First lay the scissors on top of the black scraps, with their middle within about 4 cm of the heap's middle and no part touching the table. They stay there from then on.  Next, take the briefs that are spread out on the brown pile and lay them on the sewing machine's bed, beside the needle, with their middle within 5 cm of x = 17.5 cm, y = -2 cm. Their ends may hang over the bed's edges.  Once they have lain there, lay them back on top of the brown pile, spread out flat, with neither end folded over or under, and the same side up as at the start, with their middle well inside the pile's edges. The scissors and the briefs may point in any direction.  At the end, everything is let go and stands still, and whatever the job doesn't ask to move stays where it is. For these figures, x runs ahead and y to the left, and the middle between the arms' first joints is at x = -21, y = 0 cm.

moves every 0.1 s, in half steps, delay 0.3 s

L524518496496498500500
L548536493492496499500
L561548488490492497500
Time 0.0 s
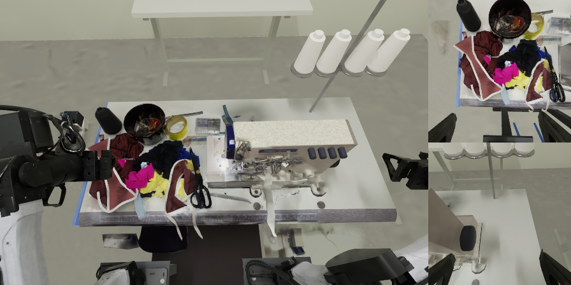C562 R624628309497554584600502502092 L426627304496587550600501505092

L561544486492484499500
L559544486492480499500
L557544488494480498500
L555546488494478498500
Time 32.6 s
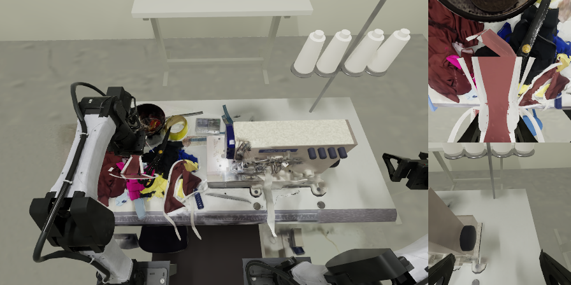C562 R624628309497554584600502502092 L437664326499600502600501504035

L497522522490502501490
L497516522492502501490
L498518524492502499490
L497520522490502499490
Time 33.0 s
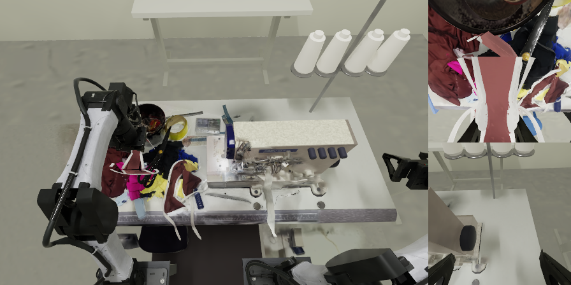C562 R624628309497554584600502502092 L437665330499600501600501504035

L497522522490502499490
L497522522492502499490
L497520518492502499490
L497518510494502498490
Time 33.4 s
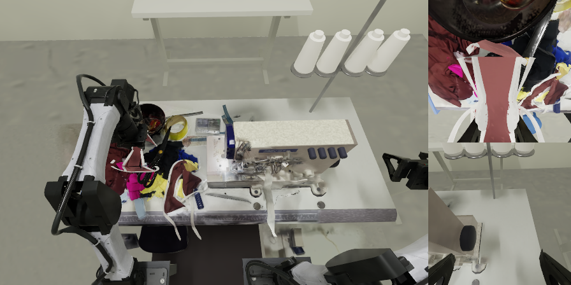C562 R624628309497554584600502502092 L437666333499600498600501504035

L496516506494502500490
L496514504
L496514504
L498514506
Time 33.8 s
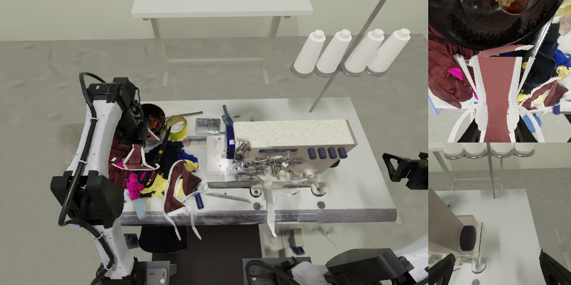C562 R624628309497554584600502502092 L437667335499600497600501504035

L498514504
L498508502
hold
hold
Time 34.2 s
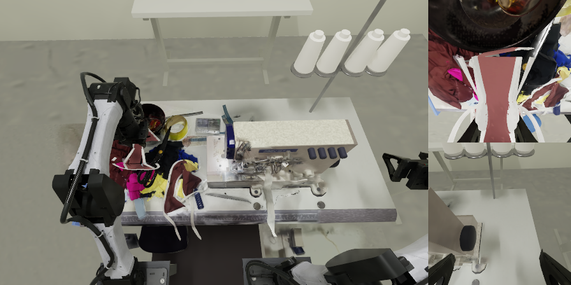C562 R624628309497554584600502502092 L437668335499600496600501504035

hold
hold
hold
hold
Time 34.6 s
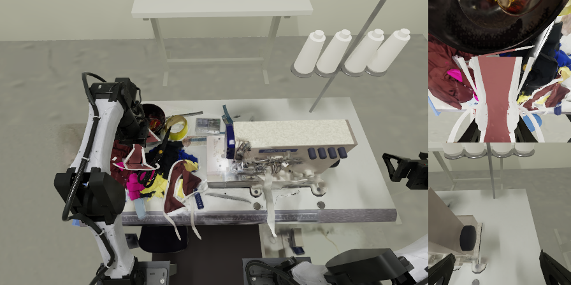C562 R624628309497554584600502502092 L437668336499600495600501503035

L510490475510498497490
L521476451522498497490
L524466442522498497490
L540442439530494494490
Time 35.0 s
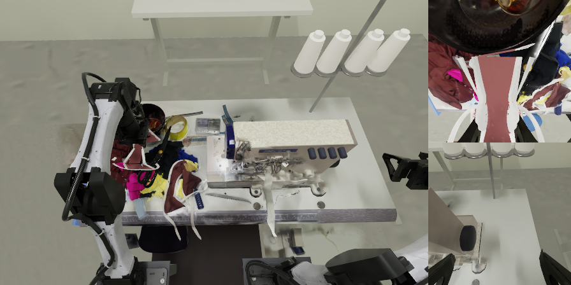C562 R624628309497554584600502502092 L437670335499600495600501503035

L556448442536490492490
L555468448525492490490
L565472454523488488490
L573478459527484486490
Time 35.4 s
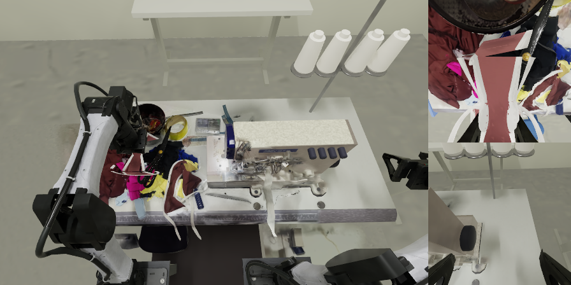C562 R624628309497554584600502502092 L438666328499600507600501504035

L571484459523486486490
L573478459523482484490
L576480461525480484490
L568488463521482487490
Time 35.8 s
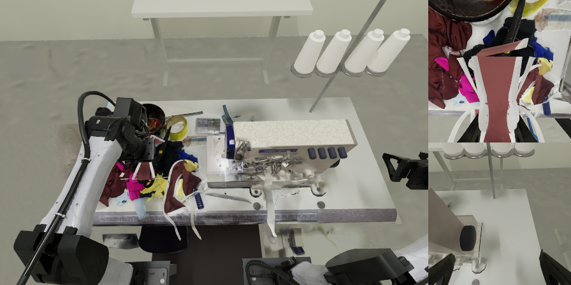C562 R624628309497554584600502502092 L449662321502597523600497507035

L568492467519482487490
L570498473519482489490
L568502473515482491490
L569504475513482491490
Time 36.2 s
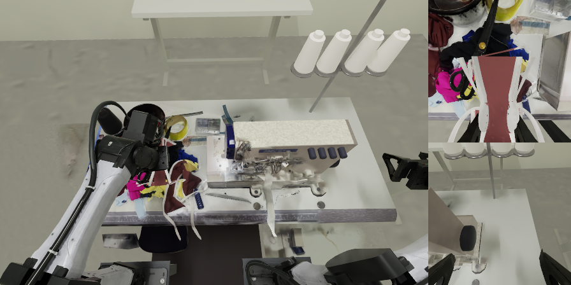C562 R624628309497554584600502502092 L461659317506593535599489511035

L569506481515482491490
L567508484515482491490
L563510484511484491490
L557510488510484493490
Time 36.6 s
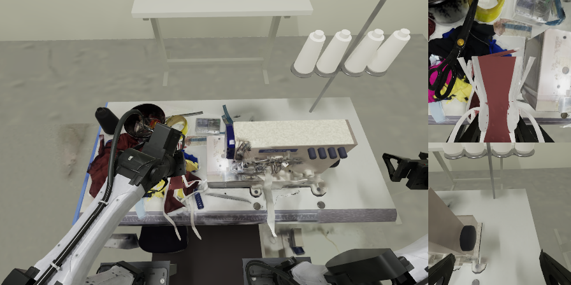C562 R624628309497554584600502502092 L473660315508590542598486512035

L551514491508486493490
L538518494504488496490
L530516496504490496490
L528516496504492498490
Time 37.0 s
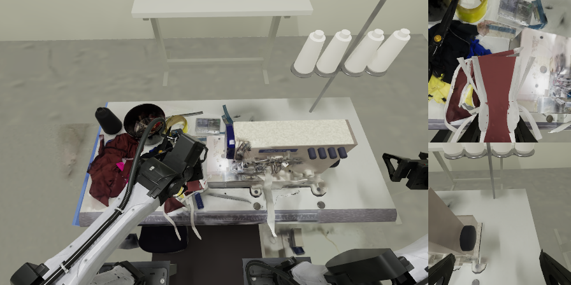C562 R624628309497554584600502502092 L485661313509587549597481515035

L528514494502494498490
L524512494502494498490
L522506497504494496490
L524502498504496496490
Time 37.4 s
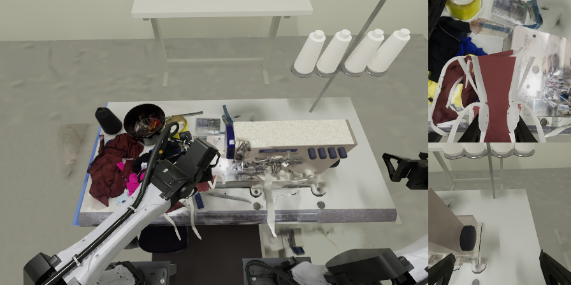C562 R624628309497554584600502502092 L489663313509586550597481517035

L524502498504496496490
L524500500504496496490
L520494501506496496490
L516490503506498494490
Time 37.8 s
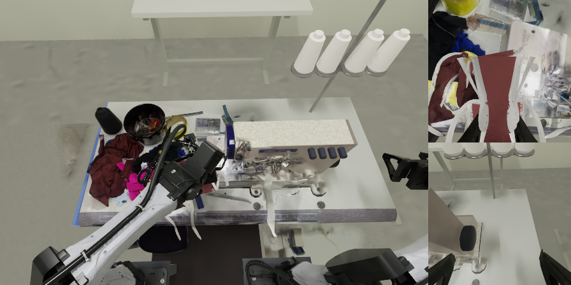C562 R624628309497554584600502502092 L492666313508587549597481518035

L514488503508498493490
L512488501506498494490
L510490499506498496490
L510490499504498496490
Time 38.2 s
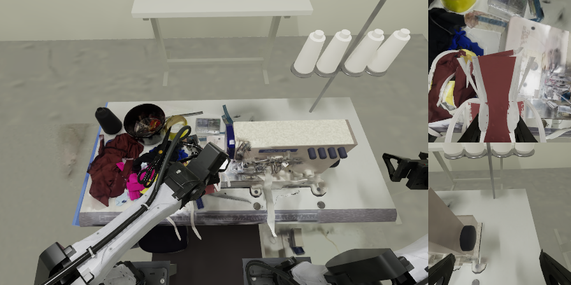C562 R624628309497554584600502502092 L494666313508587549596481518035

L508492499
L504492500
L502492500
L500494500
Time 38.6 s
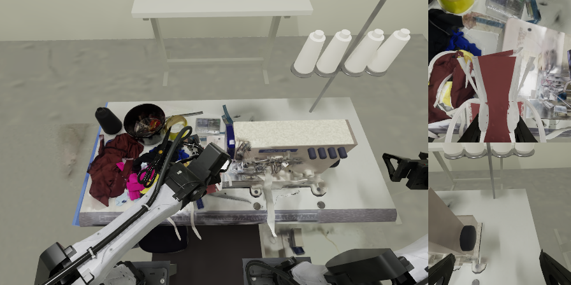C562 R624628309497554584600502502092 L494666313508586550596480519035

L500494502
L500494500
L500494500
L500494500
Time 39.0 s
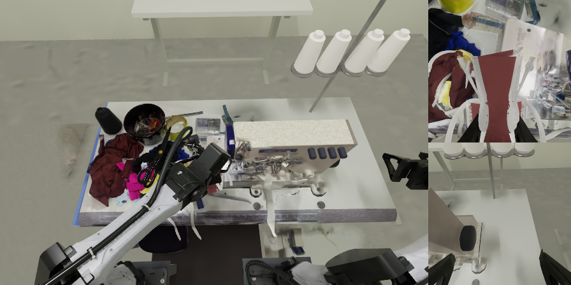C562 R624628309497554584600502502092 L495666313508586550596479519035

L500494500
L500494500
L500496500
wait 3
L503492480500500506490
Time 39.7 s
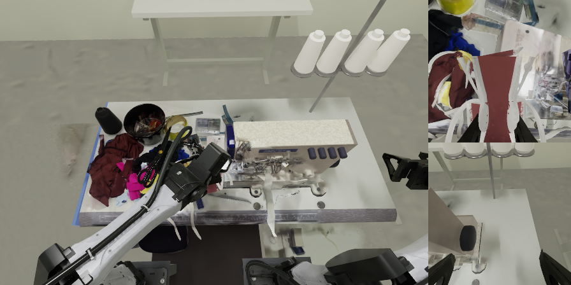C562 R624628309497554584600502502092 L495665313509586551596479519035

L507484461501498512490
L506484464501498510490
L504490472505494510490
L498502472503494514490
L500508470503494516490
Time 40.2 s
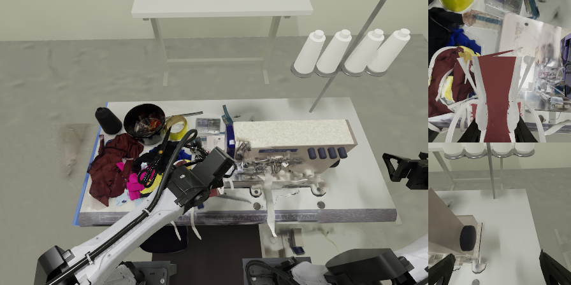C562 R624628309497554584600502502092 L497663308506586550597483517035

L499508480503494512490
L495514490505492510490
L494520496503494510490
L494528496503494512490
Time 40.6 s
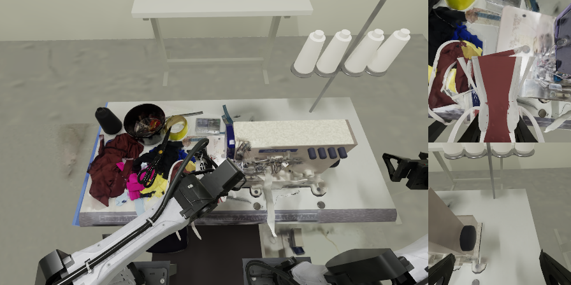C562 R624628309497554584600502502092 L498663303502586552598488517035

L494536496501496512490
L494542494499496514490
L491548493497496514490
L489546493497498514490
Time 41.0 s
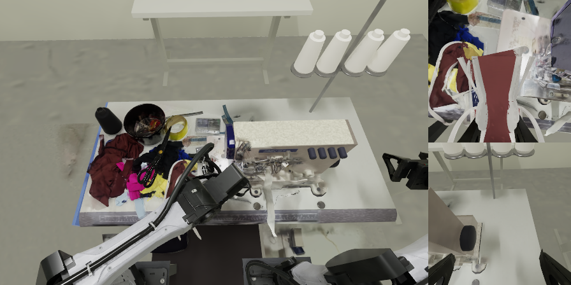C562 R624628309497554584600502502092 L499661303500583556598488518035

L488542495495498512490
L488538497495498512490
L490538497495498510490
L490538497495498510490
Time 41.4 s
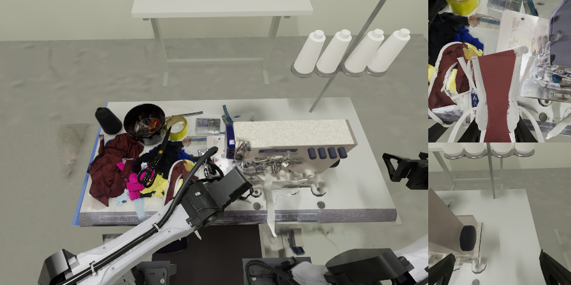C562 R624628309497554584600502502092 L499663302498582557598490518035

L492532497495498508490
L494518496496498506490
L498506498
hold
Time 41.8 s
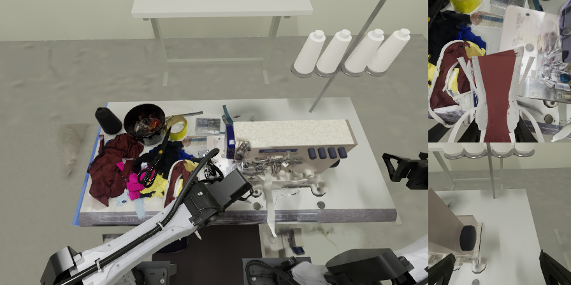C562 R624628309497554584600502502092 L498666302494583555598494519035

hold
hold
hold
hold
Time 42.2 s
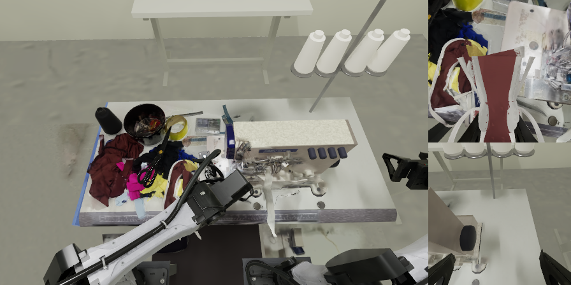C562 R624628309497554584600502502092 L498667302494583555598494520035

hold
hold
hold
hold
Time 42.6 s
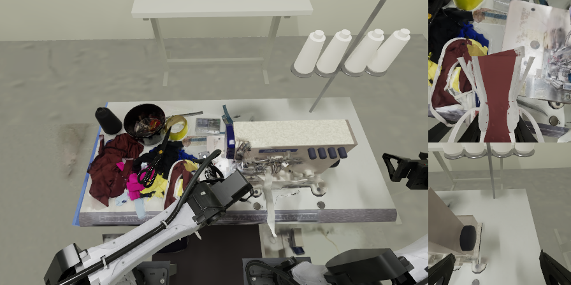C562 R624628309497554584600502502092 L498667302493584555598495520035

hold
L496498526499502490490
L491496553499502484490
L486494567497504480490
L486494565493508480490
L496492562493512480490
L504486566493512480490
L519490575495512480490
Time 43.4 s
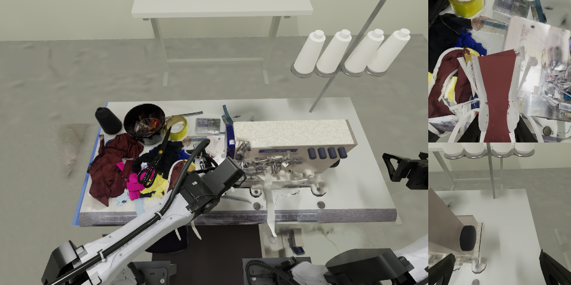C562 R624628309497554584600502502092 L495667311498583555596487523035

L527496582497512480490
L526502585497512484490
L522500585499512486490
L519496583499512486490
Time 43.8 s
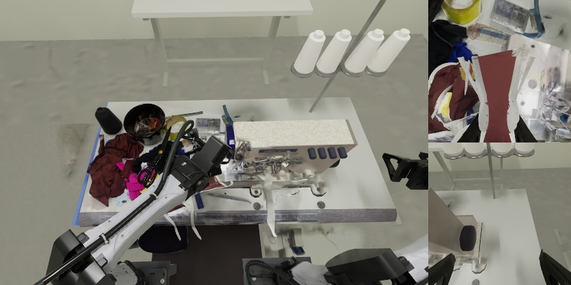C562 R624628309497554584600502502092 L494668323505585552595480523035

L517494575497512486490
L514494553497510490490
L514506525483514489490
L514518505467518488490
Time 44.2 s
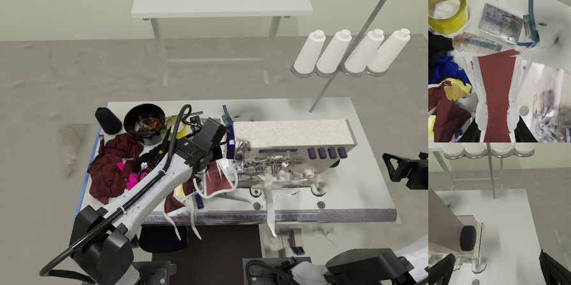C562 R624628309497554584600502502092 L496670335509586550595477522035

L516528499459520485490
L522538493459520483490
L527540484463520482490
L528518492475518482490
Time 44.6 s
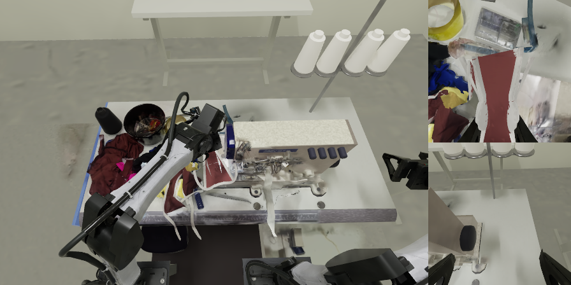C562 R624628309497554584600502502092 L495669340511591541595478523035

L522500499481514481490
L518502497481512483490
L516506497481512483490
L514504499485510485490
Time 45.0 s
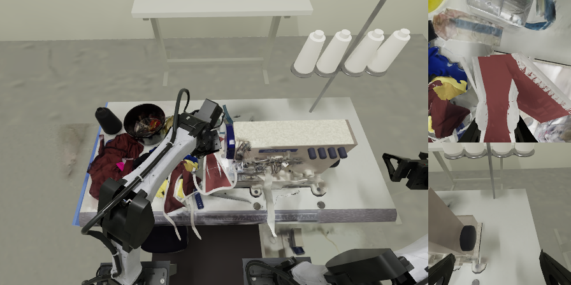C562 R624628309497554584600502502092 L497677335516597520595479521035

L512502503489508487490
L510502503493508490490
L508502503495506490490
L506502504497506492490
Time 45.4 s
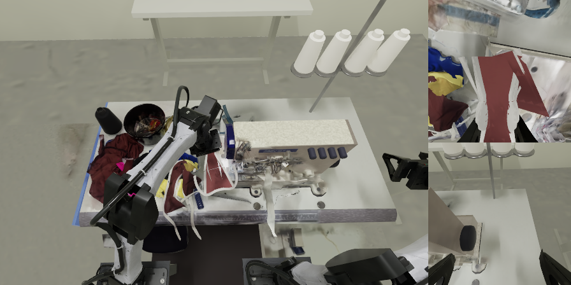C562 R624628309497554584600502502092 L498677335520597512595478521035

L506500504497504492490
L504502502498504494490
hold
hold
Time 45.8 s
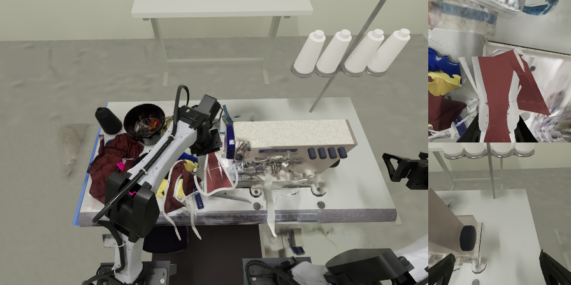C562 R624628309497554584600502502092 L499677335522597511595476519035

hold
hold
hold
hold
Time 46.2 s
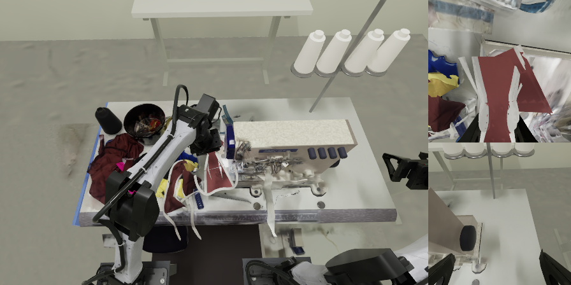C562 R624628309497554584600502502092 L499677335524597510595474518035

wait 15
L498488502514496503490
L494474506528492504490
L488462501537488508490
L482450497541484511490
L480436501545482513490
